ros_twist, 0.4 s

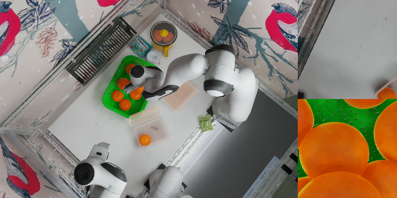R 486 -43 102, 0 0 -100, -25 -97 0, 78. L 299 396 452, 1 -1 -100, 42 -91 1, 0. Camera 211 190 1523, 12 -14 -98, -74 -67 1

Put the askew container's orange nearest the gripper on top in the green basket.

right_twist: {linear: {x: 0.000, y: 0.000, z: 0.007}, angular: {x: 0.00, y: 0.01, z: 0.00}}
right_gripper: {position: 0.078}
left_twist: {linear: {x: 0.000, y: 0.000, z: 0.000}, angular: {x: 0.00, y: 0.00, z: 0.00}}
left_gripper: {position: 0.000}
